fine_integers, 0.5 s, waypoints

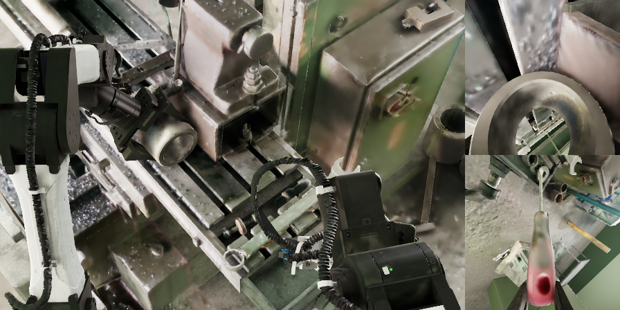R 254 -114 242, 63 -12 -77, 76 33 56, 26. L 384 330 45, 36 -58 -73, 76 -28 59, 85. Camera -111 -102 891, 50 30 -81, 51 -86 0
25396,-11440,24234,14869,20005,3904,2628,38443,33026,4486,20564,12242,145,8492

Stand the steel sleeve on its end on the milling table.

25434,-11489,24246,14915,19896,3800,32,38243,33526,9588,21068,12535,-34,4353
